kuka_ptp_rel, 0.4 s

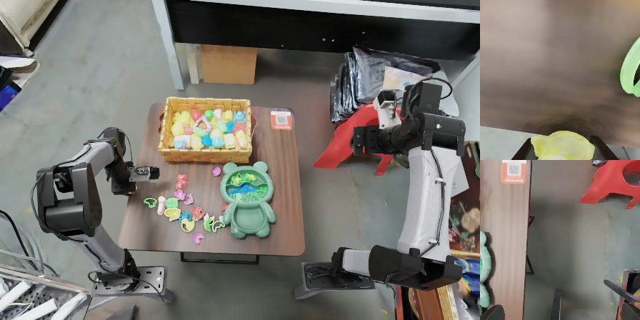R joints -13 77 99 -83 -6 -11, 280 -355 314, 48 0 -88, -2 -100 -1, 92. L joints 7 102 62 -50 1 87, 293 351 24, -2 0 -100, -98 -17 2, 43. Camera -120 9 933, 49 -3 -87, -3 -100 2

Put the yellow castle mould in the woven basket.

L: PTP_REL {A1 -3.66, A2 -0.12, A3 19.32, A4 -16.73, A5 1.27, A6 -9.21}
L: GRIP(39.2)
